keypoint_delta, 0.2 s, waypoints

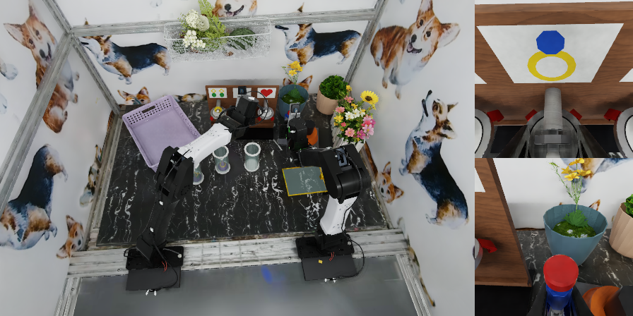R 198 838 702, -3 30 95, 100 -1 3, 20. L 1 789 718, 3 50 86, 100 0 -3, 47. Camera 977, -2 85 52, 100 2 0

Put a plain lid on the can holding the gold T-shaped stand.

R502499500473503497521502500 L501499500468500501527500499
